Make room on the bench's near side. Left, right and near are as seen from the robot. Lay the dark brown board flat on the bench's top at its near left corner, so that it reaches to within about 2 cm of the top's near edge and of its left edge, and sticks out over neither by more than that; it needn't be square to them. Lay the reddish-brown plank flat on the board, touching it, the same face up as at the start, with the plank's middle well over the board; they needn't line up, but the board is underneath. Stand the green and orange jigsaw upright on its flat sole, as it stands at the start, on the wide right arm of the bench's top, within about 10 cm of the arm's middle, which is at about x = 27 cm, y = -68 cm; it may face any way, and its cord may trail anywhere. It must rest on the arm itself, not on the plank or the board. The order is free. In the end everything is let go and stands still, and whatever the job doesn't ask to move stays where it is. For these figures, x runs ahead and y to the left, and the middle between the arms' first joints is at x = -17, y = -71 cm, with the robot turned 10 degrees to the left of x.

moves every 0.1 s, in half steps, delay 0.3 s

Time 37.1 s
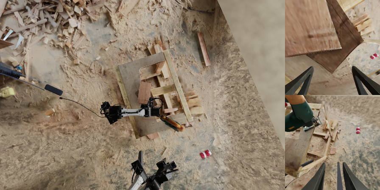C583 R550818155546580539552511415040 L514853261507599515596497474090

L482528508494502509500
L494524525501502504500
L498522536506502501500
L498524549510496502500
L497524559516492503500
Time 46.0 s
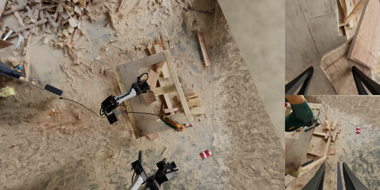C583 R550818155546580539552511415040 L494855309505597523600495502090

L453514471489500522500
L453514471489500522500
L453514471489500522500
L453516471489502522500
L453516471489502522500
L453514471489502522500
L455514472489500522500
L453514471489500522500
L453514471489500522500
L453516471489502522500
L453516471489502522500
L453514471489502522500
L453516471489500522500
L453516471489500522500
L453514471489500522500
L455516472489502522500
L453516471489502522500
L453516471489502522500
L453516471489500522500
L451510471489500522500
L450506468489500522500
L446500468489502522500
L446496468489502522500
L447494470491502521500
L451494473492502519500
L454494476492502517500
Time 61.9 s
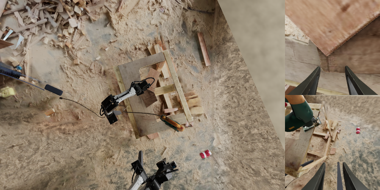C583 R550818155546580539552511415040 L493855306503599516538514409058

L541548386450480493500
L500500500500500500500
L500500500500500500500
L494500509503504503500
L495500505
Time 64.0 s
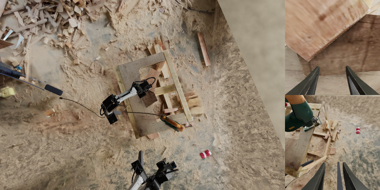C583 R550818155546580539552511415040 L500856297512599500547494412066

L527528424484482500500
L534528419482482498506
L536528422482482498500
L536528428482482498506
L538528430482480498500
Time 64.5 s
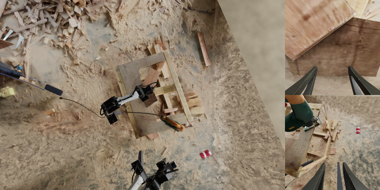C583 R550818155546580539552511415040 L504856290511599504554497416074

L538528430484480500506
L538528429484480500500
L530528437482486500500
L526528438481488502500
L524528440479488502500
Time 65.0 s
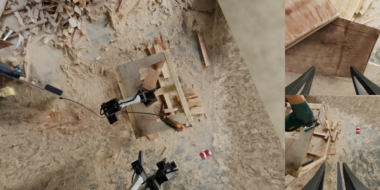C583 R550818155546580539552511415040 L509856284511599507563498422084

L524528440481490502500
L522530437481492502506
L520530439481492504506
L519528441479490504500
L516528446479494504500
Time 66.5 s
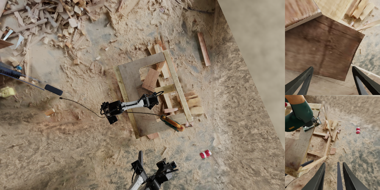C583 R550818155546580539552511415040 L514857277511599509572498431091

L501502494
L501502496
L501502496
L501502496
L501502496
L501502496
L501502496
L501502496
hold
L506514483485494501500
L509528469473488502500
L509530469473490502500
L518532465473482500500
L524532458475478501500
L527532459479470502500
L529534461483464502500
L531534462487464503500
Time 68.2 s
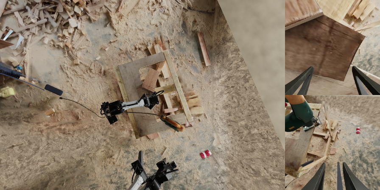C583 R550818155546580539552511415040 L515856277510599507575497434091

L533534462489464504500
L527532463487474501500
L526532465487478503500
L526534465489482504500
L524536464492486508500
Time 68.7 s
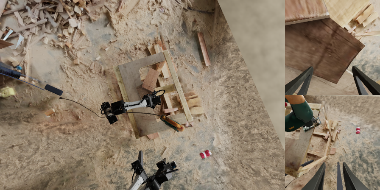C583 R550818155546580539552511415040 L518857277506599510587500451091

L524538466494490509500
L522538466494494509500
L521538468494494509500
L521536470493496505500
L521534470491496502500
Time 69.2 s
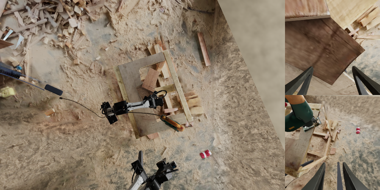C583 R550818155546580539552511415040 L519858277499599513590507456091

L521532470490496498500
L521532470490496498500
L521530470490496498500
L521530470490496498500
L500500500500500500500
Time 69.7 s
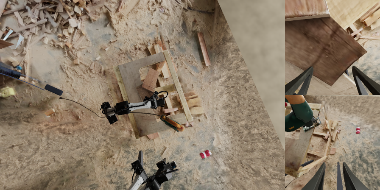C583 R550818155546580539552511415040 L519858277495599514590511457091

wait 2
L504502499
L504502499
L505502497
L504502499
L504502499
L504502499
L504502499
L504502499
L504502499
L504502499
L504502499
hold
L496516501498498502500
L489530504
L483532511499496506500
L478530518502496509500
L470530524503496513500
L461528530503494515500
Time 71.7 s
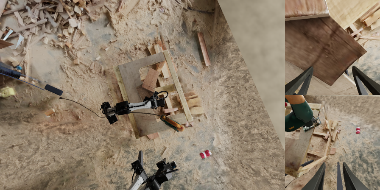C583 R550818155546580539552511415040 L519858277496599515590510457091

L449528536504490517500
L437526544504488521500
L436526549504484519500
L433524555504482519500
L430520556506480520500
L431518554506480520500
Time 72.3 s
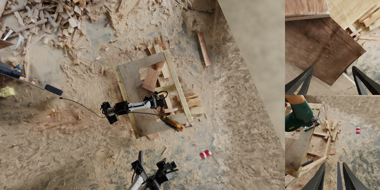C583 R550818155546580539552511415040 L519858277497599514590509458090

L426516557508476520500
L421514562507474522500
L416514564507472522500
L415516561509472523500
L419514552509476524500
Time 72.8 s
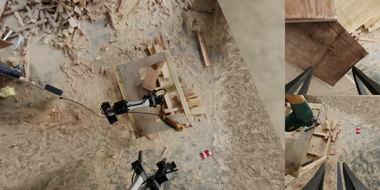C583 R550818155546580539552511415040 L517858280498599512592506462091

L419510550509478524500
L419512550509478524500
L417512549509478526500
L415510551510478527500
L416508549510478527500
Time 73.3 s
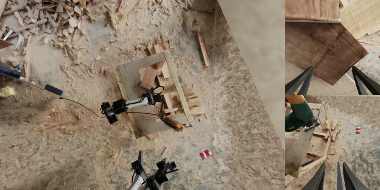C583 R550818155546580539552511415040 L514857284499599511594505467091

L416510547510480529500
L416510547510480529500
L414510547512482529500
L416510545512482529500
L417510543512484529500
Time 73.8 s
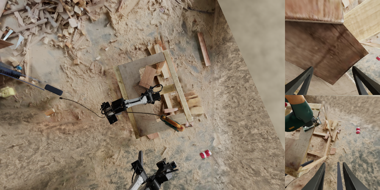C583 R550818155546580539552511415040 L513857285499600510596503471091

L419512542512484531500
L420510540512486531500
L500500500500500500500
hold
hold
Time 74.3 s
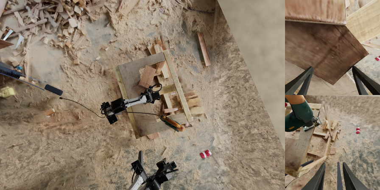C583 R550818155546580539552511415040 L512857286500600510596503473091

L495500505
L495500505
L494500507
L494500507
L494500507
L495500505
L495500505
L495500505
L494500507
L500502508501498494500
L504504509503498486500
L503504503498500481500
L505502497494500480500
L502504498491508484495
L498504500488514487495
L493504505492526490489
L487506512495534493492
L482506517497544493486
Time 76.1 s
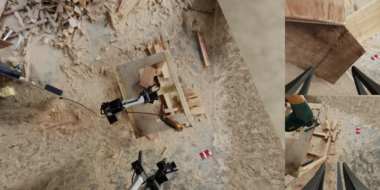C583 R550818155546580539552511415040 L512856286507599510596496471088

L476508523499552494490
L470508532503556497484
L469508540505560497489
L465510548509562498484
L464510553511564498489
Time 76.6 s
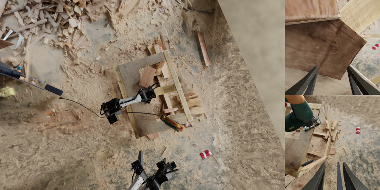C583 R550818155546580539552511415040 L509856285514599501585489449064

L459510556510564500484
L457510558511564505489
L457514558509562506485
L462516551507560508491
L469518540502554509490
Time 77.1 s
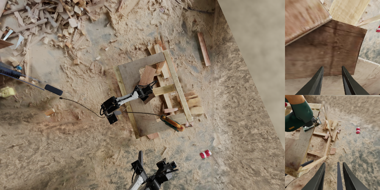C583 R550818155546580539552511415040 L504856291517598495561485422037

L471518537502546509494
L474518535502534511495
L475516531504526509500
L476514523517514514500
L478514518531506517500
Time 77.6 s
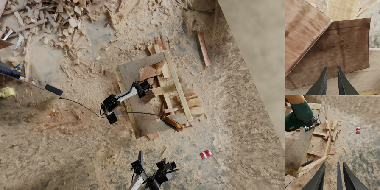C583 R550818155546580539552511415040 L501856296517598491535485408021

L478512518540502521500
L475510521547498521500
L475508521543496520500
L475506519539494517500
L475506519535492518500
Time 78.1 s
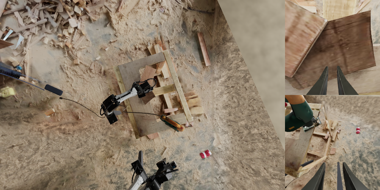C583 R550818155546580539552511415040 L501856297513599501527498404021

L475506519533492517500
L472508527523496515506
L468508532516500512506
L474506535508506508519
L480502536505512505516
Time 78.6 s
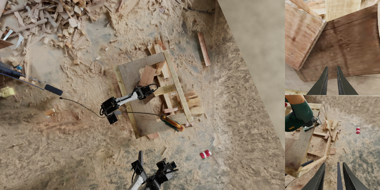C583 R550818155546580539552511415040 L501856297508598518526515405023

L483502539502516502527
L488504536501518504520
L490504535499518504511
L492510529499518506516
L489512530498516508516
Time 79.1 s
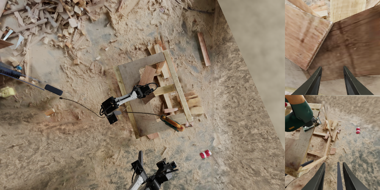C583 R550818155546580539552511415040 L500855302511598519521516404060

L487518530498514510509
L487520522497512512500
L485518523497510512506
L482518525499508512506
L483518523499504512500
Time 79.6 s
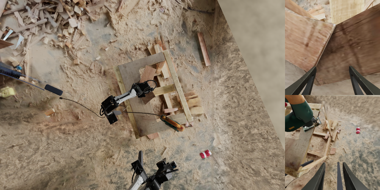C583 R550818155546580539552511415040 L500855304513598515511514402077

L481518520501502513500
L481518520501500513500
L479518520502498511500
L479518520502498511500
L479518520502498511500
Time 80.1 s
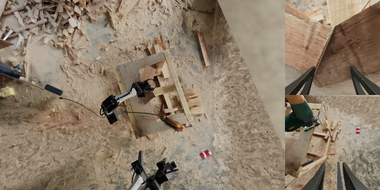C583 R550818155546580539552511415040 L501855304514598514507513401082

L479518520502498511500
L479518520502498511500
L476518515506494518500
L473520512510492527500
L464518523509486524506
L455518535507482524506
L453520535504482519506
L456520533502482517500
L456520533502484517500
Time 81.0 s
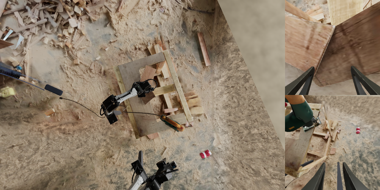C583 R550818155546580539552511415040 L501855305511598515508514401088

L456520533502484517500
L467522521495490513500
L479524512486494509500
L478526507481496510500
L477528503479498510500
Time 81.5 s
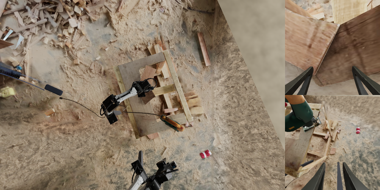C583 R550818155546580539552511415040 L500855306512598513511512401091

L473528494475500511500
L472530488471498510500
L472528488471498510500
L472528490471498510500
L474530488475490513500
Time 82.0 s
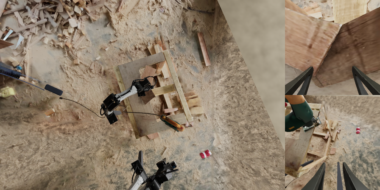C583 R550818155546580539552511415040 L500855306513599506512504401091

L478534487477482513500
L484536488484472517500
L488536491490464518500
L491538496493450521500
L491540502495442521500
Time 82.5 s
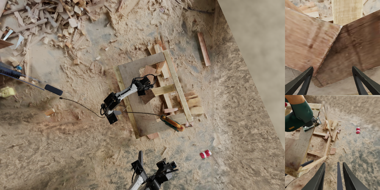C583 R550818155546580539552511415040 L501854306514599501517498401091

L493540505495434521500
L494540507496432520500
L494540509496432520500
L494540509496432518500
L492540508496438518500
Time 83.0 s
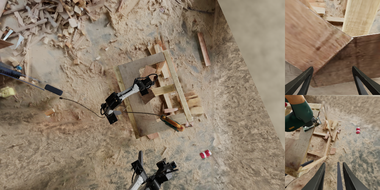C583 R550818155546580539552511415040 L505854308511599505545500411091

L490540508494442517500
L486540507494450517500
L485540505494458517500
L482540500494470517500
L478540497492480517500
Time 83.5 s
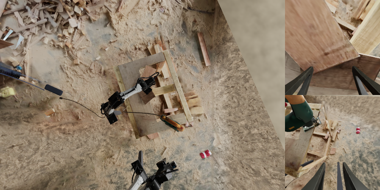C583 R550818155546580539552511415040 L508854311508599510570501429091

L477540495493488515500
L475540492493490515500
L475540492492492517500
L475540492492492517500
L475540492492494517500
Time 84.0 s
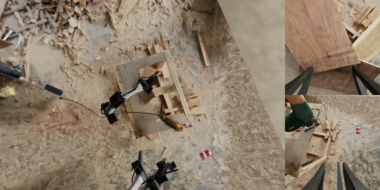C583 R550818155546580539552511415040 L509855313507599511578502438091

L475540492490494516500
L485540493492494517500
L495538495496496518500
L495540495498496520500
L491542494500496520500
L491540494499496516500
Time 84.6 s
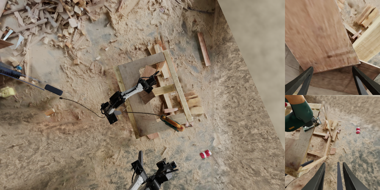C583 R550818155546580539552511415040 L509855313505599511579503439091

L491540494497494514500
L493540494495490513500
L493540496495488513500
L496538507498482510500
L499536516501476506500
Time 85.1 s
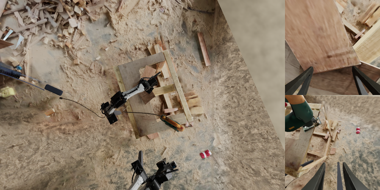C583 R550818155546580539552511415040 L509855313501599514579508439091

L498536526503472507500
L497534532503470505500
L496534530503476505500
L493536531503476507500
L490536535503474507500
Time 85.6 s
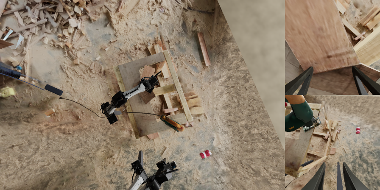C583 R550818155546580539552511415040 L510855314500599514584508446091

L490534535503476507500
L486536538503474507500
L483536541503472507500
L483536541503474507500
L481536541502474509500
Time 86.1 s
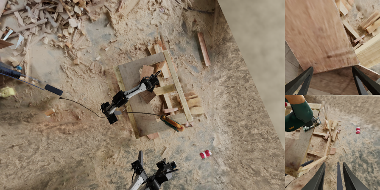C583 R550818155546580539552511415040 L511855315499599514588508454091

L481536541502476509500
L479536540502476509500
L479536538504478509500
L478538536504482509500
L478538536504486511500
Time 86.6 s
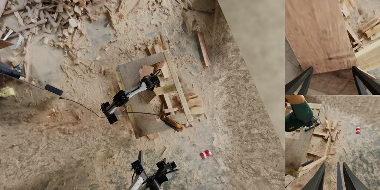C583 R550818155546580539552511415040 L512855317498599514592507463091

L478538534504488511500
L476538534502490511500
L476538534504490511500
L476538534504490511500
L476538534502490511500
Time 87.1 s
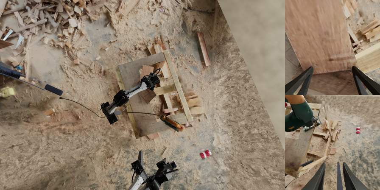C583 R550818155546580539552511415040 L512855317498599514594507466091

L476538534504490511500
L481530512495498503500
L486522491489506495500
L485522486487514495500
L481524484486520497500
L482528482490522506500
L480532479495522515500
L479538483499514524500
L475544491501508531500
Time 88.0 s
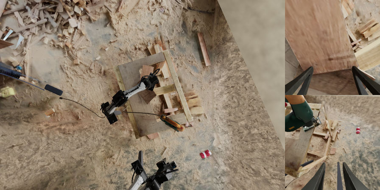C583 R550818155546580539552511415040 L511855317502599514592503461091

L479546491501504531500
L481546494501502531500
L480544496498496526500
L480544496497494524500
L486542509502486519500
